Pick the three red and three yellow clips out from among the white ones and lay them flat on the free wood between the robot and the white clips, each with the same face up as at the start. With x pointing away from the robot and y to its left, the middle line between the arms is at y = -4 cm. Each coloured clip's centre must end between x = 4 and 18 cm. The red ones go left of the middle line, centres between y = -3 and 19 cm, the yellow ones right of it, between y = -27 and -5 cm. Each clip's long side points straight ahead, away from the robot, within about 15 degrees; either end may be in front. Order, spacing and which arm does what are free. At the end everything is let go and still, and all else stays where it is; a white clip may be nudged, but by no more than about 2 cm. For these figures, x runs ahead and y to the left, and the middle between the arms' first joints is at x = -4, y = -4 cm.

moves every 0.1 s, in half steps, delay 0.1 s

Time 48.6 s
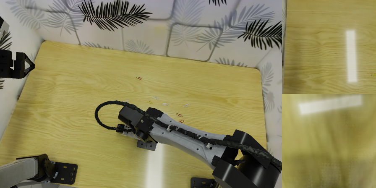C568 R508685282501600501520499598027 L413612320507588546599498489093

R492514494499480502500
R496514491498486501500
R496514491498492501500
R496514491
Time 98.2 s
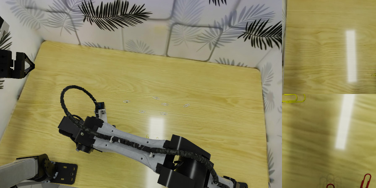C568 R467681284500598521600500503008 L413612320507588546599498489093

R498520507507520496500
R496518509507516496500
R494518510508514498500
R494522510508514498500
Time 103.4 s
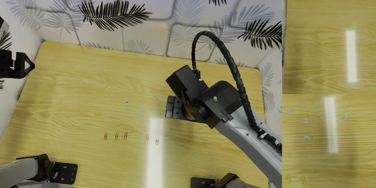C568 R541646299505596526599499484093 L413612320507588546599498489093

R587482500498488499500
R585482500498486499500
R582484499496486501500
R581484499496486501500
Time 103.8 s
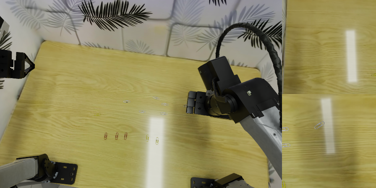C568 R556644302506597526599499483093 L413612320507588546599498489093

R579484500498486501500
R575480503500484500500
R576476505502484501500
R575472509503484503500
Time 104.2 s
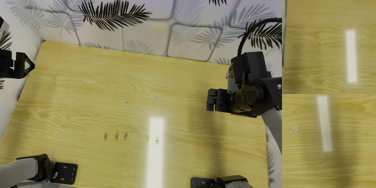C568 R570643302506597523598498483093 L413612320507588546599498489093

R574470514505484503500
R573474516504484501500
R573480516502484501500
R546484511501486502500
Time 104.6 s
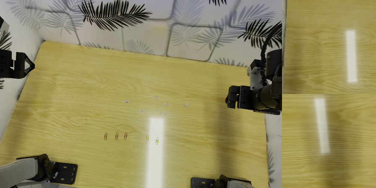C568 R585641304506597524599498483093 L413612320507588546599498489093

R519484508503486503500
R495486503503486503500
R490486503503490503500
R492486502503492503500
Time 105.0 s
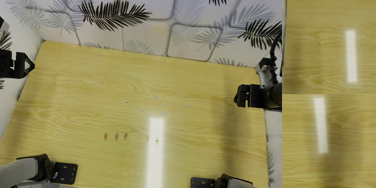C568 R588640305505597524599498486093 L413612320507588546599498489093

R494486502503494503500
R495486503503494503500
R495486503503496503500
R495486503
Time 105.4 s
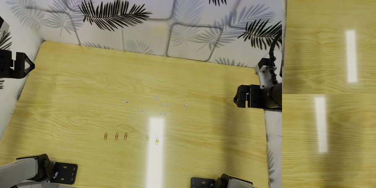C568 R588640305505597524599498487093 L413612320507588546599498489093

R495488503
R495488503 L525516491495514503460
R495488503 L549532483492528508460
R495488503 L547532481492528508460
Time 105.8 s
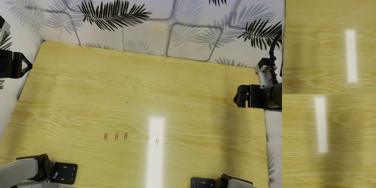C568 R588640305505597524599498487093 L416614320509590544599498484054

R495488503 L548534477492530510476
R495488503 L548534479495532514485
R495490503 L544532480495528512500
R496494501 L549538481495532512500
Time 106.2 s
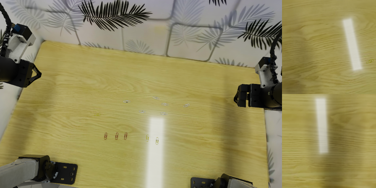C568 R588639305504597525599499488093 L426621315512593536594501466031

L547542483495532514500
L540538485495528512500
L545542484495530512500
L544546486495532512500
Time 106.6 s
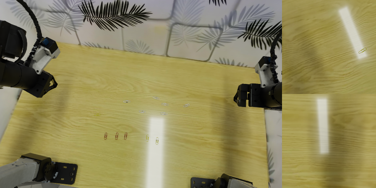C568 R587639305503597525599500489093 L434627312514595530587503451031

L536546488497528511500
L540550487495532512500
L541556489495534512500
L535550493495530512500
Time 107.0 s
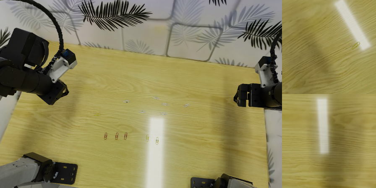C568 R587639305503597525599500489093 L440635309513596523577505437031

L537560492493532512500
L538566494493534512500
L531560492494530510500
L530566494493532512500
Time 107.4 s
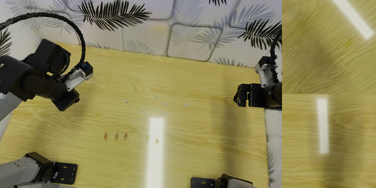C568 R587639305503597525599500489093 L447645306511598516565505424031

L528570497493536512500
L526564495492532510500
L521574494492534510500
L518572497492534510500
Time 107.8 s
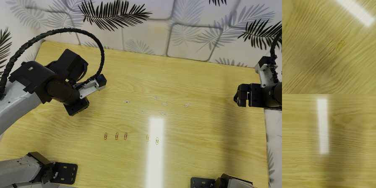C568 R587639305503597525599500489093 L450654305509599510552504415031

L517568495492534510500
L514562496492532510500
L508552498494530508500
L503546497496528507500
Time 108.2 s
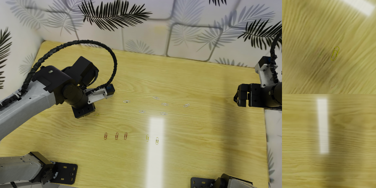C568 R587639305503597525599500489093 L453664305506600505538502408031

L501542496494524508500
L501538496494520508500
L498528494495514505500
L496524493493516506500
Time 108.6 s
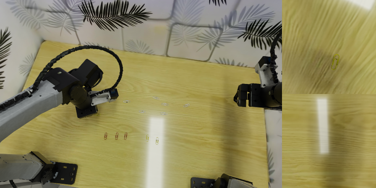C568 R587639305503597525599500489093 L454669306505600503530502404031

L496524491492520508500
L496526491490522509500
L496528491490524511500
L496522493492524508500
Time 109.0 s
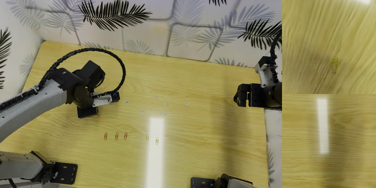C568 R587639305503597525599500489093 L454672306502600500521500402031

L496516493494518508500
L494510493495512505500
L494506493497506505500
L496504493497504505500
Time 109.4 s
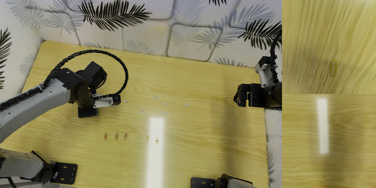C568 R587639305503597525599500489093 L454673306501600499515499401031

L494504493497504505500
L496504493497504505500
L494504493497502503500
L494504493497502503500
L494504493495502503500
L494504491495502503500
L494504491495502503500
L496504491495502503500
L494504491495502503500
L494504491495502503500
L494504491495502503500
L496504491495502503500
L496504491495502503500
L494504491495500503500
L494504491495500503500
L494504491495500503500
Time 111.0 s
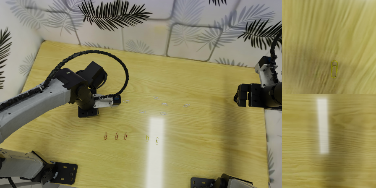C568 R587639305503597525599500489093 L454673306501600499514499401031

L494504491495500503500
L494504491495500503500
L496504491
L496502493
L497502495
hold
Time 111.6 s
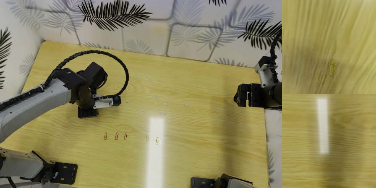C568 R587639305503597525599500489093 L453673305500600498514498401031

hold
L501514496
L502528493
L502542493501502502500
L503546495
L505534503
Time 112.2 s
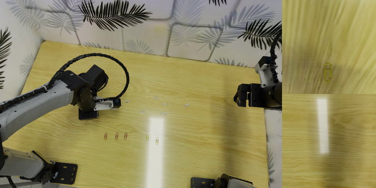C568 R587639305503597525599500489093 L453678303498600495513496401031

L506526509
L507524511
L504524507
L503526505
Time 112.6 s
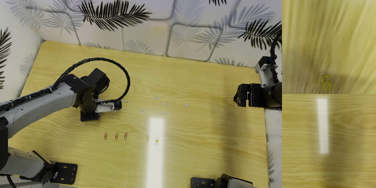C568 R587639305503597525599500489093 L453682304499600496513496401031

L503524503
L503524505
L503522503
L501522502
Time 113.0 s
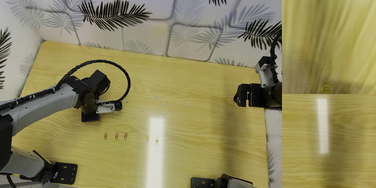C568 R587639305503597525599500489093 L453683304499600497513497401030

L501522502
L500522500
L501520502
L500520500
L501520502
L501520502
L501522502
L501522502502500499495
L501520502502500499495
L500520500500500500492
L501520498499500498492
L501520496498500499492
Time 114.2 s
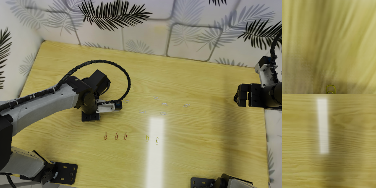C568 R587639305503597525599500489093 L453684305498600499513499401020

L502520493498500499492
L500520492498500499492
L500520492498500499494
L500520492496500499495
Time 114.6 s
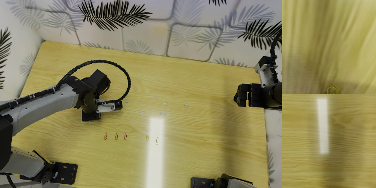C568 R587639305503597525599500489093 L454684305499600499513499401009

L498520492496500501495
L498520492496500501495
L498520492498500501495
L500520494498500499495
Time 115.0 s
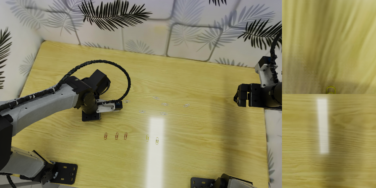C568 R587639305503597525599500489093 L454684305499600499513499401008

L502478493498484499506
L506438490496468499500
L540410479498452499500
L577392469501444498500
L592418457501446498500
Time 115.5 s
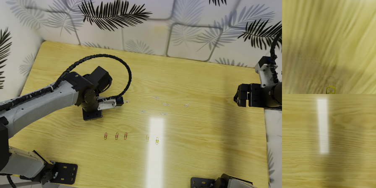C568 R587639305503597525599500489093 L460674304499600499526499404008

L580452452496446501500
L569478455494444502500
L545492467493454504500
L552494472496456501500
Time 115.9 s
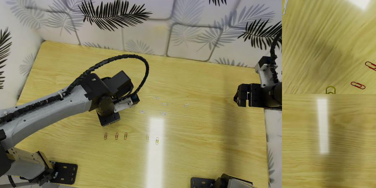C568 R587639305503597525599500489093 L473668297499600499544499410008

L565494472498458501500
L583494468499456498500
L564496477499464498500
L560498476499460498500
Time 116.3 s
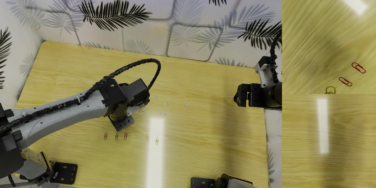C568 R587639305503597525599500489093 L485668292499600499557499418008

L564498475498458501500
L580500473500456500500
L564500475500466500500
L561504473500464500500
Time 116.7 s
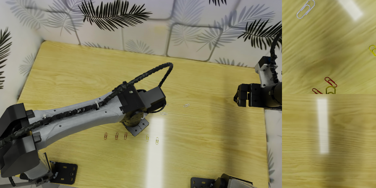C568 R587639305503597525599500489093 L496669288500600499569499427008

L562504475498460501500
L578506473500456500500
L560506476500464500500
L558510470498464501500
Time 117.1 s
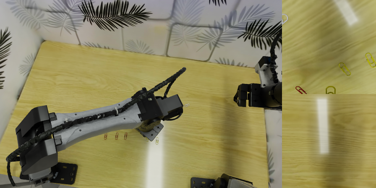C568 R587639305503597525599500489093 L507670285500600499579499439008

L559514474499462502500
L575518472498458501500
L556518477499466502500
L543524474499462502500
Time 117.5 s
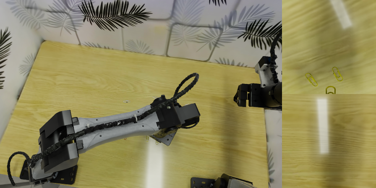C568 R587639305503597525599500489093 L518673281501600499587498451008

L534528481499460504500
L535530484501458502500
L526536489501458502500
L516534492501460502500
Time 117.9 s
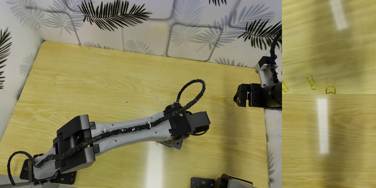C568 R587639305503597525599500489093 L523677278499600498594500466008

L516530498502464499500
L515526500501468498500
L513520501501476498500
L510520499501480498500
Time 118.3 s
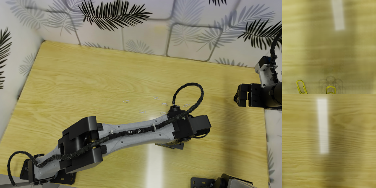C568 R587639305503597525599500489093 L525680278500600498598500480008

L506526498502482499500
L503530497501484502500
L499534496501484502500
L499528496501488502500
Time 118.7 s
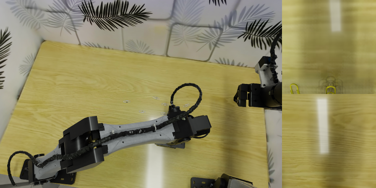C568 R587639305503597525599500489093 L526682278501600498599499487008

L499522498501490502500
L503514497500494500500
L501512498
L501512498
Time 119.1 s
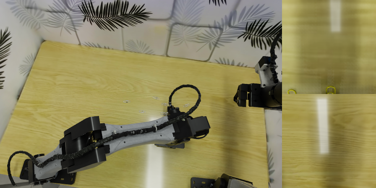C568 R587639305503597525599500489093 L526684278501600498599499489008

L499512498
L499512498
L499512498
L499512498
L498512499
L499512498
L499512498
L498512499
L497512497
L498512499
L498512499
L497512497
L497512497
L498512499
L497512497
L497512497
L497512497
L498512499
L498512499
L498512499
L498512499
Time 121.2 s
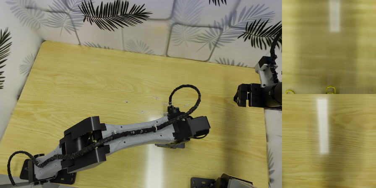C568 R587639305503597525599500489093 L526684278501600498599499490008

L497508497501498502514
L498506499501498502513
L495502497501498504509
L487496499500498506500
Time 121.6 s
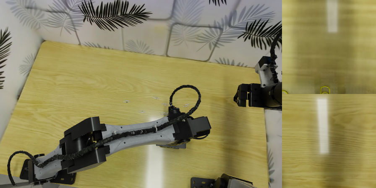C568 R587639305503597525599500489093 L527684277503600499599497490020

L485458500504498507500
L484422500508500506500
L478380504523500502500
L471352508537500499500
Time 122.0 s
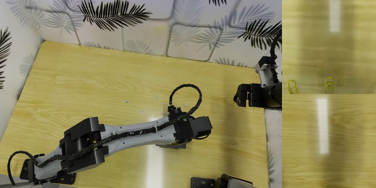C568 R587639305503597525599500489093 L526679277501600500600499490020

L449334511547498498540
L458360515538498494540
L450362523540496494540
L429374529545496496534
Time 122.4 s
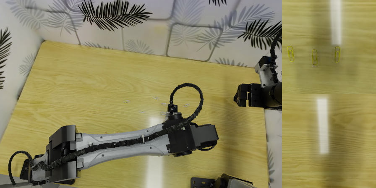C568 R587639305503597525599500489093 L522661275503599517599499489068

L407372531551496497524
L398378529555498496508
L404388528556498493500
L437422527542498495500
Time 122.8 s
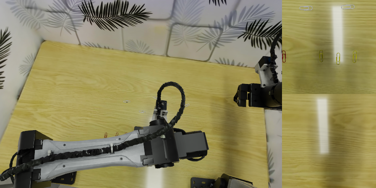C568 R587639305503597525599500489093 L509646277504593537599500489092

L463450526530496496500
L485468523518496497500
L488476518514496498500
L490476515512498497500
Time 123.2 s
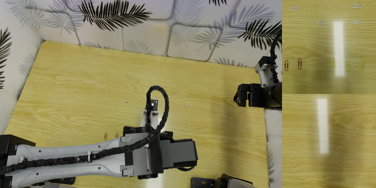C568 R587639305503597525599500489093 L506643279504589545599501489092

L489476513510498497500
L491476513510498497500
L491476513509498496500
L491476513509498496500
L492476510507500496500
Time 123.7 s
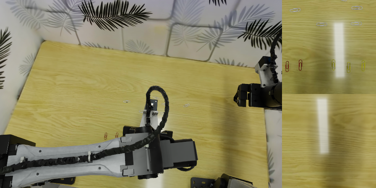C568 R587639305503597525599500489093 L505644279503589545599502490092

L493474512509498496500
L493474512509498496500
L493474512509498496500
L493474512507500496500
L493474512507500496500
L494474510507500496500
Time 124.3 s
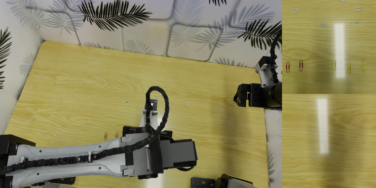C568 R587639305503597525599500489093 L505644279503589546599502490092

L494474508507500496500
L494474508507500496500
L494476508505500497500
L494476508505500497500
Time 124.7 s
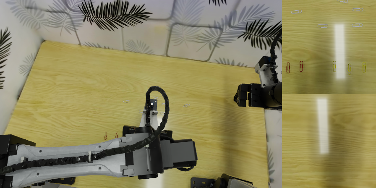C568 R587639305503597525599500489093 L505643280503588547599502490092

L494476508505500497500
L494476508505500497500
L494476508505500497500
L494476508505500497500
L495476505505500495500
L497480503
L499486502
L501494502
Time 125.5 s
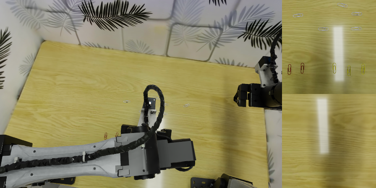C568 R587639305503597525599500489093 L504641280505587549600500490092

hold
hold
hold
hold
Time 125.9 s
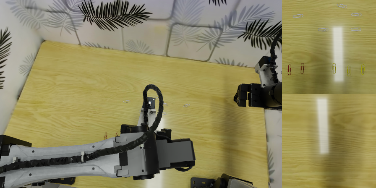C568 R587639305503597525599500489093 L504641280505587549600500490092

hold
hold
hold
hold
